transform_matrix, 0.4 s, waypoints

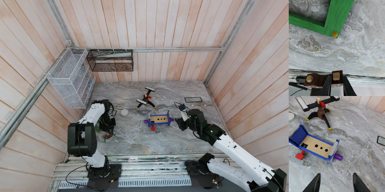R 259 -173 186, 71 28 -64, 43 -90 9, 52. L 221 283 82, -25 -11 -96, 27 -96 4, 20. Camera -117 59 880, 63 -1 -78, -2 -100 0
right matrix: 0.550 0.434 0.714 0.259 0.341 -0.897 0.282 -0.173 0.763 0.088 -0.641 0.186; gripper: 0.052
left matrix: 0.927 0.274 -0.255 0.221 0.253 -0.961 -0.112 0.283 -0.275 0.040 -0.961 0.082; gripper: 0.020

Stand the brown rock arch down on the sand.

right matrix: 0.338 0.358 0.871 0.261 0.085 -0.933 0.350 -0.123 0.937 -0.045 -0.346 0.205; gripper: 0.047
left matrix: 0.934 0.357 0.002 0.253 0.339 -0.884 -0.321 0.206 -0.112 0.301 -0.947 0.136; gripper: 0.005
